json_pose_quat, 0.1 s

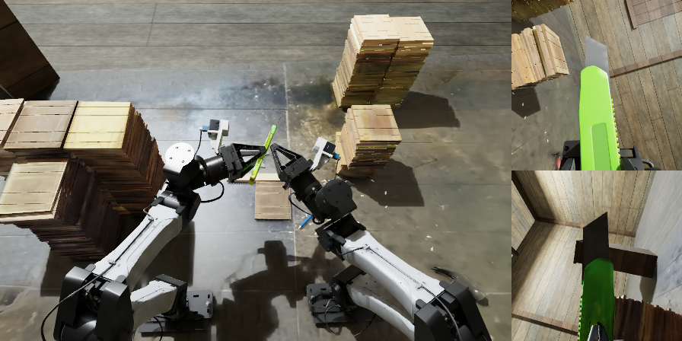R 289 -51 319, 80 56 22, 24 4 -97, 0. L 279 -14 318, 33 -94 3, -28 -7 96, 33. Camera -117 9 875, 53 -2 -85, -5 -100 -1
{"right": {"position": [0.289, -0.051, 0.319], "rotation": [0.674, -0.568, 0.259, -0.396], "gripper": 0.000}, "left": {"position": [0.279, -0.014, 0.318], "rotation": [0.682, 0.698, 0.018, 0.220], "gripper": 0.033}}

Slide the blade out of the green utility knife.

{"right": {"position": [0.271, -0.069, 0.314], "rotation": [0.682, -0.580, 0.246, -0.371]}, "left": {"position": [0.267, -0.020, 0.313], "rotation": [0.685, 0.703, -0.006, 0.192], "gripper": 0.000}}
